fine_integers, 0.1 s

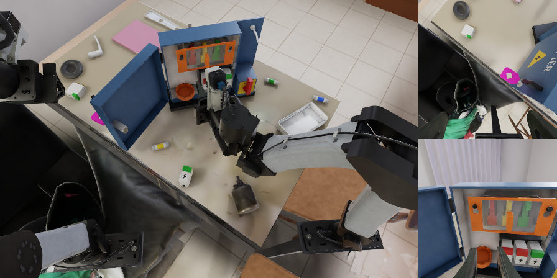R 352 31 204, 95 31 0, 31 -95 -2, 24. L 266 359 304, 46 2 -89, 2 -100 -1, 92. Camera -60 53 693, 46 -5 -88, -6 -100 2
35187,3064,20371,-20469,-3067,-20451,2403,26552,35852,30390,-30343,-270,-7480,9220

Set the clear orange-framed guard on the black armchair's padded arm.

36859,676,18793,-21160,-2224,-21091,2400,26553,35852,30392,-30335,-269,-7505,9220
